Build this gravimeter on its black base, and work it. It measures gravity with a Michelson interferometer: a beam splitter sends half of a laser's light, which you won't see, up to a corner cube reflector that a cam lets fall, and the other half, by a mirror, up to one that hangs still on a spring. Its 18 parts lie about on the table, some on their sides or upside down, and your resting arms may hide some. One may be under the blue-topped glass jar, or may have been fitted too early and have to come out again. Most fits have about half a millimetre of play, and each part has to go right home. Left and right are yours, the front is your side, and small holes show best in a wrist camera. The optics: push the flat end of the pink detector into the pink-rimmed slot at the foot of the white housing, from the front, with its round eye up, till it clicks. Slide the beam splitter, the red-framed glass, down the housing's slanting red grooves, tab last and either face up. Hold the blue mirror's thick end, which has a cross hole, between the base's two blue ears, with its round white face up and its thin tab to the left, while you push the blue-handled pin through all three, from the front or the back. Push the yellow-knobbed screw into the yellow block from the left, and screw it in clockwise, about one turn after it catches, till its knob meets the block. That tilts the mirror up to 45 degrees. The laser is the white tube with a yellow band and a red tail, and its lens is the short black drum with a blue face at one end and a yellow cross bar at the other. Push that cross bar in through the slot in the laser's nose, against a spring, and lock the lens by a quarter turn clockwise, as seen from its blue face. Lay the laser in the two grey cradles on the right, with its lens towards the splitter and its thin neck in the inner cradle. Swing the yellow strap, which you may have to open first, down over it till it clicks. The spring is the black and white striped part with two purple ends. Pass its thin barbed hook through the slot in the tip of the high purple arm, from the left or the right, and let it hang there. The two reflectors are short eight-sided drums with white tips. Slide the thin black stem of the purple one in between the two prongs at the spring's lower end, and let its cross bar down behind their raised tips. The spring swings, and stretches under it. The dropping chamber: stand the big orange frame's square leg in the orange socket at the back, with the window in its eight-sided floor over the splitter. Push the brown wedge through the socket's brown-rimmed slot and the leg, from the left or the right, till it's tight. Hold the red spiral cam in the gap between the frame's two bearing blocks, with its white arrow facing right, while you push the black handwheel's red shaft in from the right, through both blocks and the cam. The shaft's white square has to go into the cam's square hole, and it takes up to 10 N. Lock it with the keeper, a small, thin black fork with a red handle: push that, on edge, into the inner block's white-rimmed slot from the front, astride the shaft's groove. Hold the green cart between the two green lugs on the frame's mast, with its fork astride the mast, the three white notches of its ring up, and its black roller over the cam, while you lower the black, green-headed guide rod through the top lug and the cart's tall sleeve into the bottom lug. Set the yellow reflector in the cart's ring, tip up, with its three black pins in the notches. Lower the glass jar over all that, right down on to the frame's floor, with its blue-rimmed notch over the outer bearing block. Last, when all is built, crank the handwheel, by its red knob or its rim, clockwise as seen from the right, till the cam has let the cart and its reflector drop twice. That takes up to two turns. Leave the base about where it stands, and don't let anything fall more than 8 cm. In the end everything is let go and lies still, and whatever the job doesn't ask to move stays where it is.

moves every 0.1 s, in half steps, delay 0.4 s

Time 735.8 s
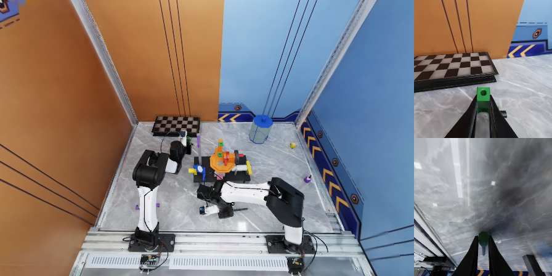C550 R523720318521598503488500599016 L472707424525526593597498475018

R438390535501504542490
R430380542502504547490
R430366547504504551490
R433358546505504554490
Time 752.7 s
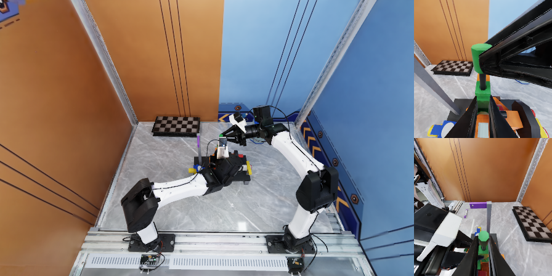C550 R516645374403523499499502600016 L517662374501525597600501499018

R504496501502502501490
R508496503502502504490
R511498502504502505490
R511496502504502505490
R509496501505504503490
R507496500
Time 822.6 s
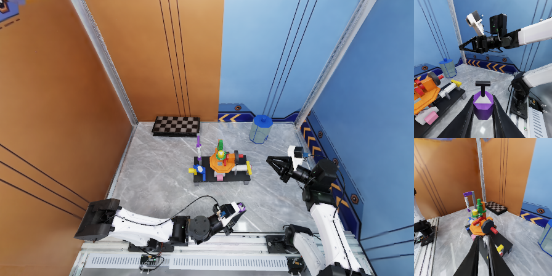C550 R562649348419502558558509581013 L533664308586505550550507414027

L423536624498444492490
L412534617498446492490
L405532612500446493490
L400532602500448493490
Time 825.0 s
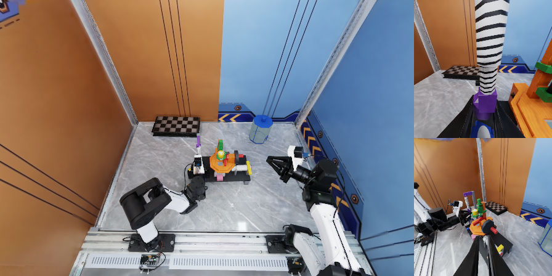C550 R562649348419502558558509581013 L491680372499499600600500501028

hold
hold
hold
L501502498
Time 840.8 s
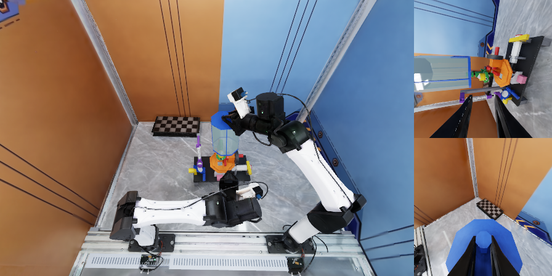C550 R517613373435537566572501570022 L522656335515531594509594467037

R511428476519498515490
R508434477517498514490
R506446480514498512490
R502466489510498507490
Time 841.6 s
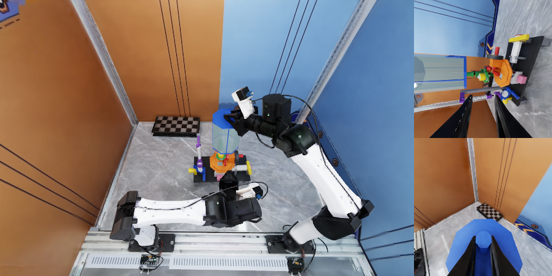C550 R519607370433528569572500570022 L522656335515531594509594467037

R497508505
R497508505
R497508505
R497508505
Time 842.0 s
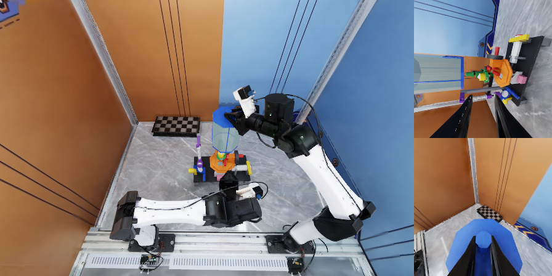C550 R519605370432526569571500570022 L522656335515531594509594467037

R498506503
R498504503
hold
hold
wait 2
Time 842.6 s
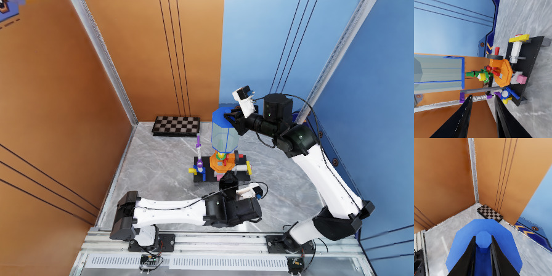C550 R519606370432527568571500570022 L522656335515531594509594467037

hold
hold
hold
hold
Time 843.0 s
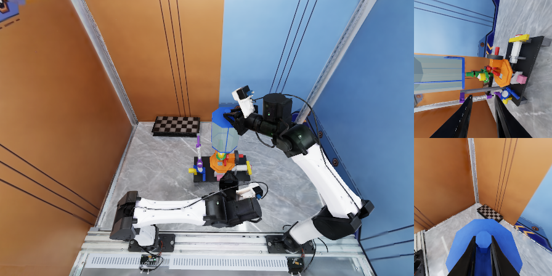C550 R518606371432527568571500570022 L522656335515531594509594467037

R501508498
R498514499498502499490
R498520499
R498526499
R498522499
R501512496
R503502492505504503490
R504498491507504504490
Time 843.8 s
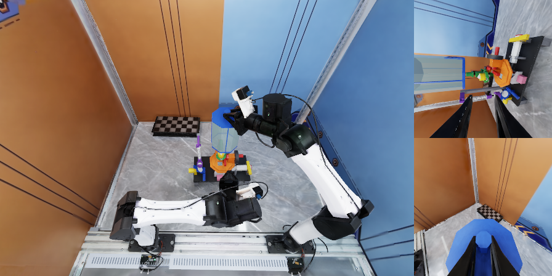C550 R518608371432528568571500570022 L522656335515531594509594467037

R505500489507504504490
R508498491507504504490
R507496493508504506490
R506498494507502504490
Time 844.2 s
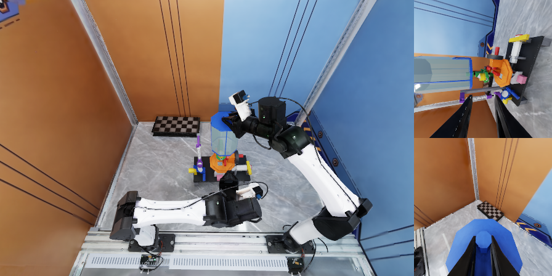C550 R517613372433532567571501571022 L522656335515531594509594467037

R506500494507502504490
R506498492507502504490
R507500493507502504490
R506498492508502506490
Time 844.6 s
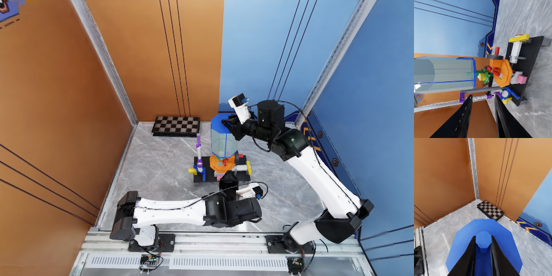C550 R517615371433532567571500570022 L522656335515531594509594467037

R506496492508502506490
R507498493507502504490
R506498492507502504490
R506498492507502504490
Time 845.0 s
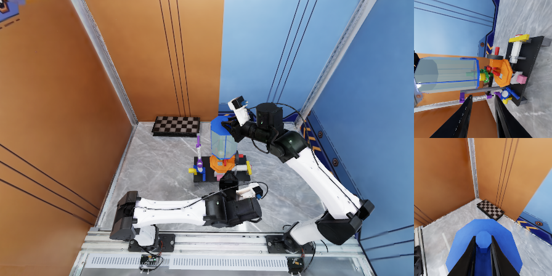C550 R517618371433532567571501570022 L522656335515531594509594467037

R506502492507502504490
R506502492507502504490
R506500492507502504490
R506498492507502504490
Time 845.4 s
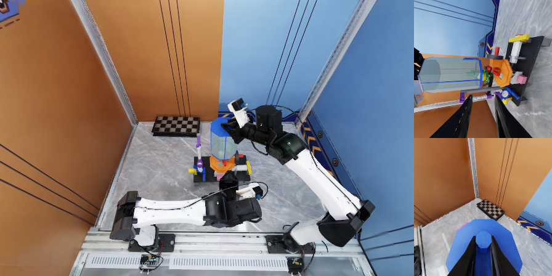C550 R517620371433532567571500570022 L522656335515531594509594467037

R506498492508502506490
R506498492508502506490
R506500492507502504490
R506500492507502504490
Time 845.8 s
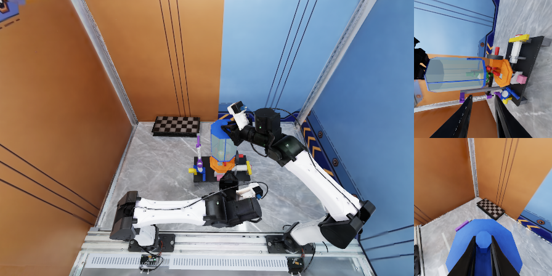C550 R517623371433532567571501570022 L522656335515531594509594467037

R506498492507502504490
R506500492507502504490
R506500492507502504490
R506500492508502506490
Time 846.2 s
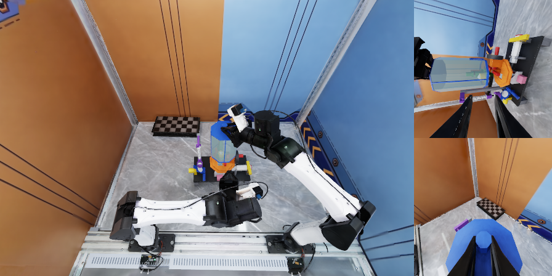C550 R517625372433532567571501570022 L522656335515531594509594467037

R506502492507502504490
R506502492507502504490
R506498492507502504490
R506500492508502506490
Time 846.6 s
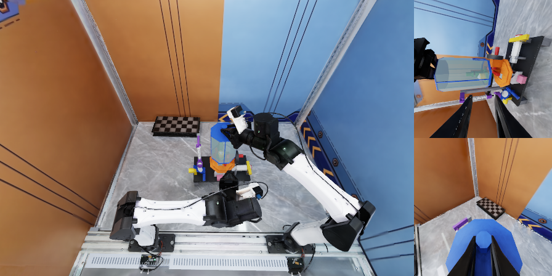C550 R517628372433532567571501570022 L522656335515531594509594467037

R506500492508502506490
R506500492507502504490
R506492492507502504490
R506486492507502504490
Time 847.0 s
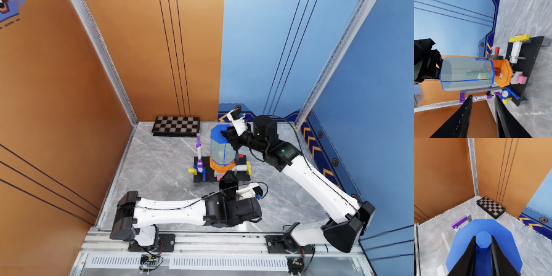C550 R517631372433532567571501570022 L522656335515531594509594467037

R506486492507502504490
R506488492507502504490
R506488492507502504490
R504488493505502503490
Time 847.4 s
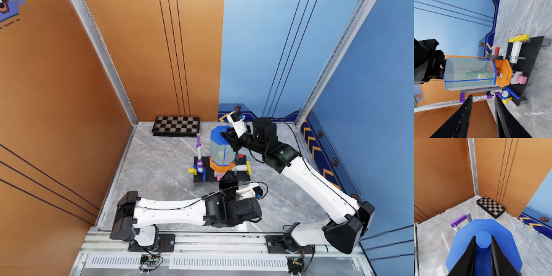C550 R517632372433531567571500570022 L522656335515531594509594467037

R502490497
R500496500
hold
R500506500
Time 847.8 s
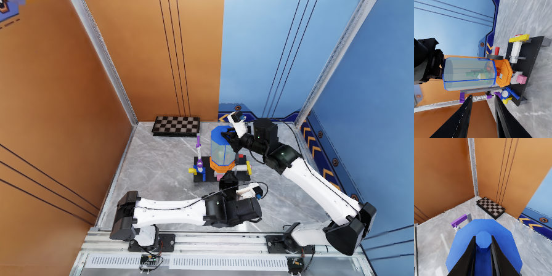C550 R518632371433530568571500570022 L522656335515531594509594467037

R500506500
hold
hold
hold
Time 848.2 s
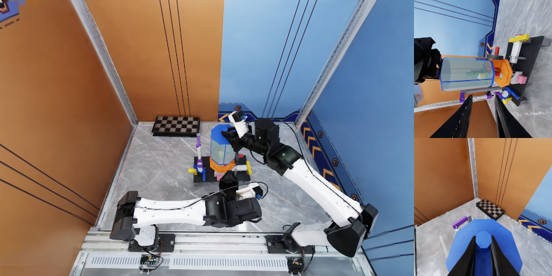C550 R518630371433528569572499570022 L522656335515531594509594467037

R503502499
R507504500499498502490
R507506500
R504508501
R502506501
R502506501
R503510499
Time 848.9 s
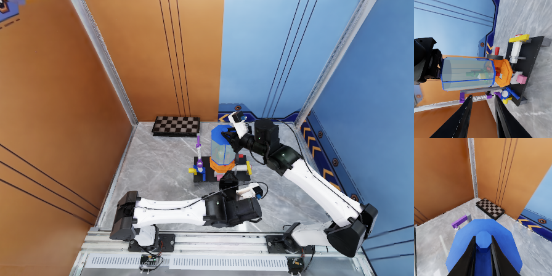C550 R518631370433528569572499570022 L522656335515531594509594467037

R503512499
R503510499
R502512501
R502512501
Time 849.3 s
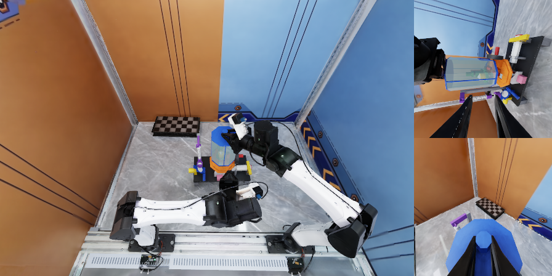C550 R518633370433528569572499570022 L522656335515531594509594467037

R503512499
R503512499
R503512499
R503510499
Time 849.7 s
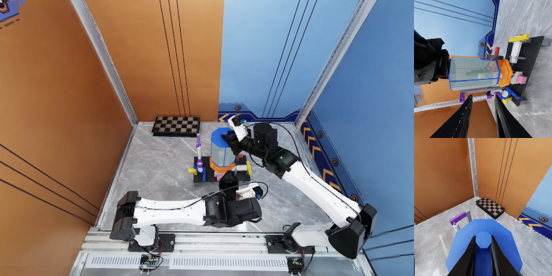C550 R518635370433528569572499570022 L522656335515531594509594467037

R502512501
R502514501
R502512501
R502512501
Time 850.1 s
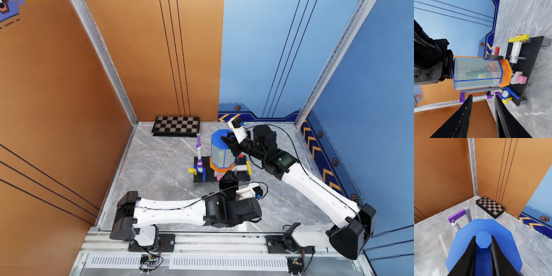C550 R518638370433528569571499570022 L522656335515531594509594467037

R502510501
R503510499
R503504499
hold
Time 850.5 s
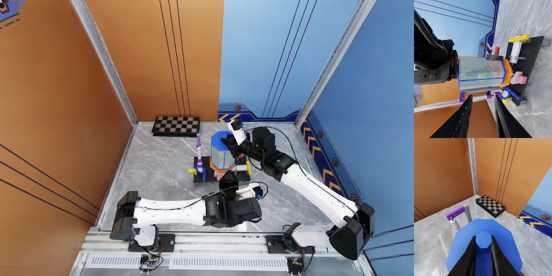C550 R518641370433529569571499570022 L522656335515531594509594467037

hold
hold
hold
hold
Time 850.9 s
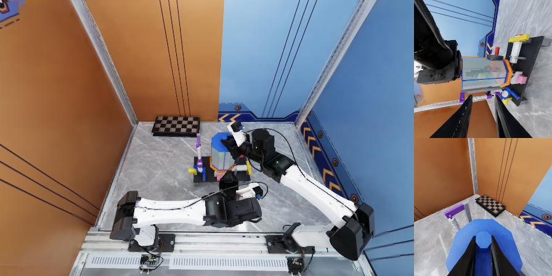C550 R518643370433528569571499570022 L522656335515531594509594467037

hold
hold
hold
hold
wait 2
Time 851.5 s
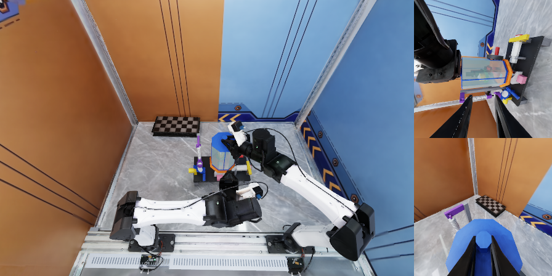C550 R518643370433528568571500570022 L522656335515531594509594467037

R500502500
R498504499500498500490
R498508499
R498510499
R498512499
R500514500
R500514500
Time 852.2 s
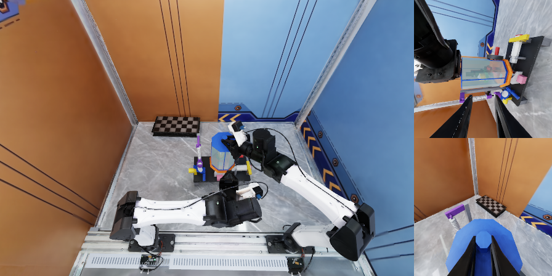C550 R518643370432528568571500571022 L522656335515531594509594467037

R497518501
R497514501
R497512501
R497512501
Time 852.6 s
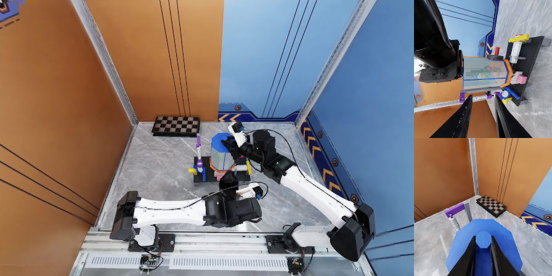C550 R518644370432527568571500571022 L522656335515531594509594467037

R497512501
R497512501
R496512502
R497510501
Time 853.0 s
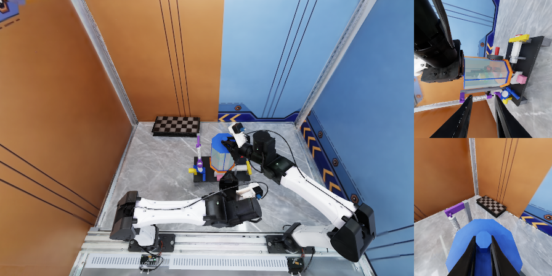C550 R518644370432526568571500571022 L522656335515531594509594467037

R497510501
R499510502
R499510502
R499510502
R499510502
R500500500500500500490
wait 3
R500500500500500500516
R500500500500500500516
R500500500500500500514
R503514499495500497500
R504520498492500494500
R502522497492500494500
R504522498492502494500
R504518498493502496500
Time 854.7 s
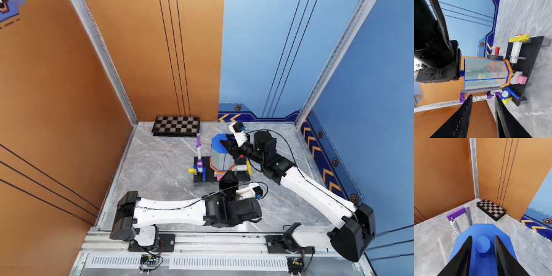C550 R518642370431522569570499571037 L522656335515531594509594467037

R503514499495502497500
R503508499
R502504501
hold
